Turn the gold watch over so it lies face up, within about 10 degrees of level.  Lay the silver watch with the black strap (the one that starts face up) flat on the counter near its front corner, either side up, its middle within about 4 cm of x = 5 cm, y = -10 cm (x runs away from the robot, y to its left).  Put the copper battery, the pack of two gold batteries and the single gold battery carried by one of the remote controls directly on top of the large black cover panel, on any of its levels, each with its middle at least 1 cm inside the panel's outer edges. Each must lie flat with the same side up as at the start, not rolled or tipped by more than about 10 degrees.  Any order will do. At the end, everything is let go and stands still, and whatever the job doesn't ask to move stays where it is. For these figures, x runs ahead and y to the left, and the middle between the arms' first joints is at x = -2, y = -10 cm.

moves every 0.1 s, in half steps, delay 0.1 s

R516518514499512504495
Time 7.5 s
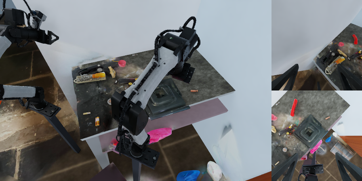C551 R544629375521589540589499454094 L382626451536554576591498458094

R533538529497524507495
R561568554494542513490
R582588571492556515490
R595596583494566513490
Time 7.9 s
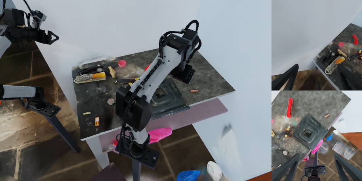C551 R550638380520593532582503442082 L382626451536554576591498458094

R598596586497572509490
R600592586499576504490
R602588588500578502490
R607578591501580496490
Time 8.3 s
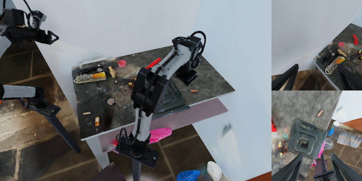C551 R563658392520596517558502419067 L382626451536554576591498458094

R607574591503580493490
R604574587502580490490
R602580584500582490490
R589584567500570490490
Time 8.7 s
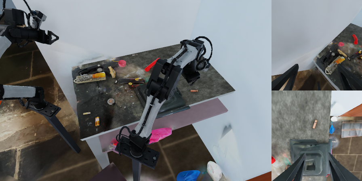C551 R580672407526596508525501403052 L382626451536554576591498458094

R574590545497560492490
R545576513495540495490
R533558501495526497490
R521530493495516497490
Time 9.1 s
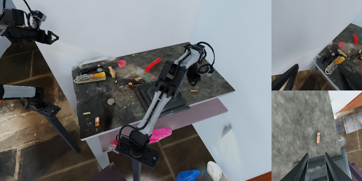C551 R588686414529596502504501400036 L382626451536554576591498458094

R516516496497510494494
R513514494495508495500
R511512494495506497500
R509512493495506497500
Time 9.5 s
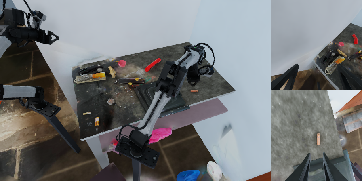C551 R589686415530595502502501400031 L382626451536554576591498458094

R509514493495506497500
R507512493496504499500
R505510495
R503508495
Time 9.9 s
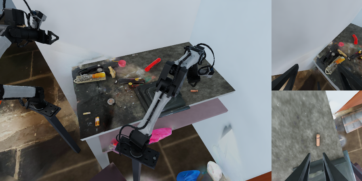C551 R589688414531595500500500400031 L382626451536554576591498458094

hold
R502492498
R502492500
R502492500
R502492500
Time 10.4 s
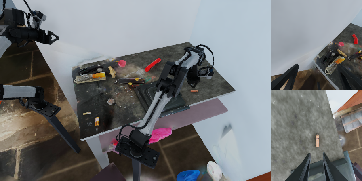C551 R590689414531595499500499400031 L382626451536554576591498458094

R500494498
R499496496
hold
hold
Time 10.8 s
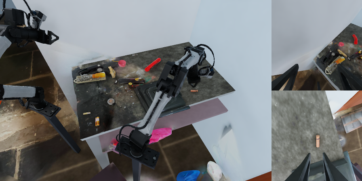C551 R590688414531595499499500400031 L382626451536554576591498458094

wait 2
R508522499
R520548497
R525568494
R527586494
R520582499
R510574502
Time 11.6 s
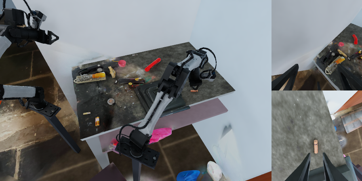C551 R594695412531595499496500400031 L382626451536554576591498458094

R503552508
R499534508
R499528506500494500495
R497530505498496502495
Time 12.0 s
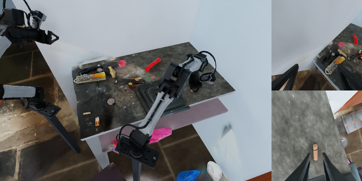C551 R595698412532595500497501400029 L382626451536554576591498458094

R494528503496496503495
R494526503496496503500
R494524503
R494518503
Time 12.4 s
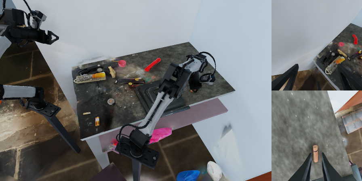C551 R595700412531595499497500400024 L382626451536554576591498458094

R494510503
R496504503
R498502500500498500495
R498502500500498500495
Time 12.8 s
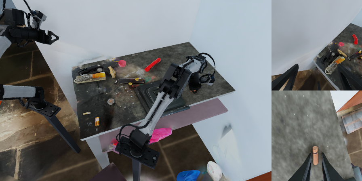C551 R595701412531595499498499400022 L382626451536554576591498458094

R498502500500500500490
R498496500500500500491
R500496500500500500492
R500496500500500500494
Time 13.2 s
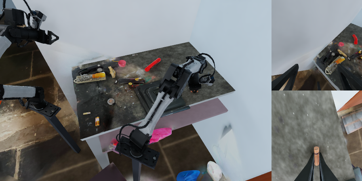C551 R595702412531595499498499400011 L382626451536554576591498458094

R500496500500500500495
R500498500500500500495
R500498500500500500505
R493478497
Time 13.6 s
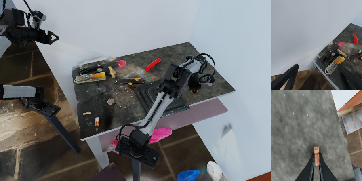C551 R595702412531595499498499400010 L382626451536554576591498458094

R487458494
R476420489
R466384487
R427358473502496500500
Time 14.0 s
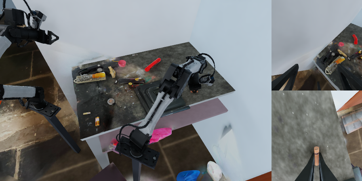C551 R594701411529596496499497400011 L382626451536554576591498458094

R398338467506490497500
R365366452508482497500
R348412444506478497500
R343458441506476497500
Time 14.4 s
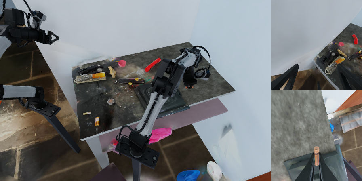C551 R574684403529596498507495400011 L382626451536554576591498458094

R353476453510474497500
R361474462513474494500
R366464468517474493500
R387484475519480493500
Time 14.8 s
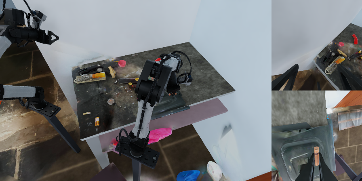C551 R549685392527596499524492403011 L382626451536554576591498458094

R406508478517486493500
R448528492516496496500
R481534505514502496500
R503512518517506493500
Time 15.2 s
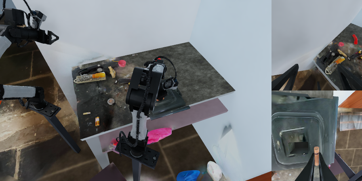C551 R536690387527596502533493406011 L382626451536554576591498458094

R507496521515506494500
R506490515513506494500
R505488509510506497500
R503488506508506497500
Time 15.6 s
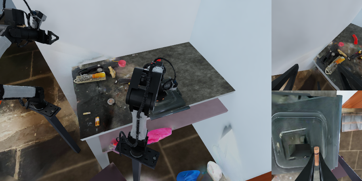C551 R536691389528596506533497406011 L382626451536554576591498458094

R503490504506506497500
R503490504506504497500
R502490502506502497500
R502490502
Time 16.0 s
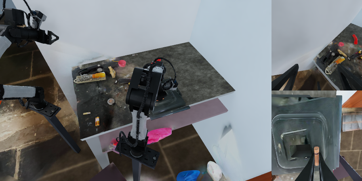C551 R537691389528596507531498405011 L382626451536554576591498458094

R502490500
R502492502
R500496502
hold
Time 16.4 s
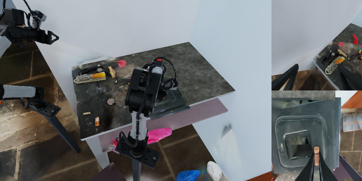C551 R537690389529595508530499405011 L382626451536555576591498458094

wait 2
R500508500
R500514502
R500514500
R500510502
R500508502498500500520
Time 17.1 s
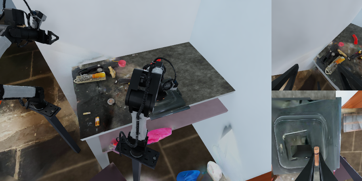C551 R537691389530595509530500405011 L382626451536555576591498458094

R500508500498500500520
R500508500498500500513
R500508500
R498508498
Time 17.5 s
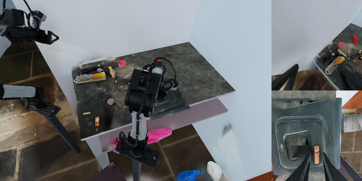C551 R537691389530595510530500405030 L382626451536555576591498458094

R498508498
R498486498
R500466498
R486438514
R473412532498500502500
R439422568497500507500
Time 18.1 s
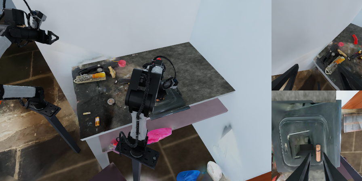C551 R536684394530594512531502405030 L382626451536555576591498458094

R414452586490502512500
R399486594482502517500
R394498591478506517500
R396490589483508519500
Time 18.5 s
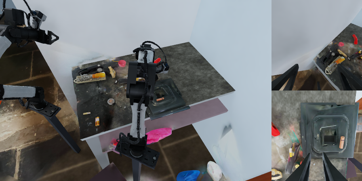C551 R521678414527595513534503406030 L382626451536555576591498458094

R392484591485508519500
R399496580483506519500
R409516566479506519500
R445542523476506516500
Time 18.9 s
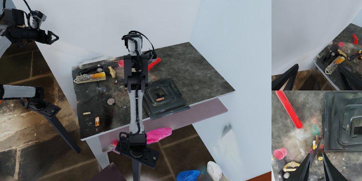C551 R505676436522596516534508406030 L382626451536555576591498458094

R476558487475506512500
R494546462477506510500
R495528468483504509500
R496518476487502508500
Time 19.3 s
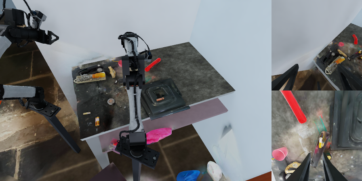C551 R502681438520597510532503405030 L382626451536555576591498458094

R495514481487502508500
R497514480489502508500
R497514480489502508500
R497512480489500506500
